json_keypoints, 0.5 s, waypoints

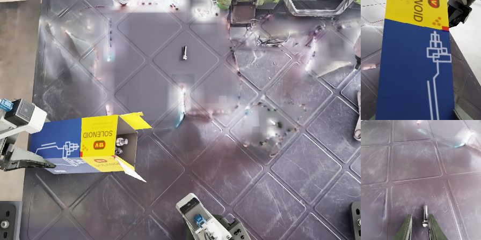R 8 -20 19, 61 46 -65, 60 -80 -1, 23. L 124 218 56, -24 -85 -47, -96 14 25, 56. Camera 1 -3 710, 25 1 -97, -1 -100 -1
{"right": {"points": [-64.7, -75.9, 97.0, -5.1, -3.0, 19.6, 20.9, -37.3, 19.2]}, "left": {"points": [153.4, 320.1, 112.0, 87.7, 223.5, 65.2, 160.3, 213.1, 46.1]}}

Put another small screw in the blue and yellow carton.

{"right": {"points": [-62.3, -82.0, 90.5, -1.3, -11.8, 12.0, 22.9, -43.8, 12.4]}, "left": {"points": [153.7, 320.0, 111.9, 89.6, 223.3, 64.5, 158.8, 213.3, 46.4]}}
